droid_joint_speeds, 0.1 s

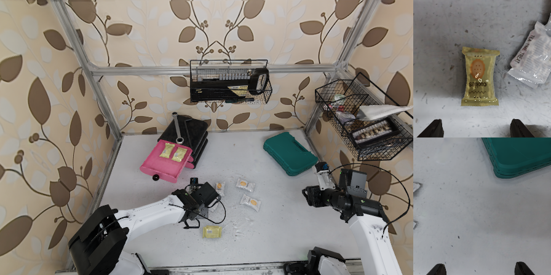R joints -19 47 42 -48 -15 -19, 235 -339 180, 64 5 -76, 8 -100 0, 55. L joints -51 83 49 -39 -18 -46, 225 113 85, 41 -1 -91, -4 -100 -1, 56. Camera -127 76 870, 69 -2 -72, -4 -100 0

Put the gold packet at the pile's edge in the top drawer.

[0.00, 0.00, 0.00, 0.00, 0.00, 0.00, 0.38, 0.11, 0.17, -0.09, 0.52, 0.06, 0.21, 0.38]
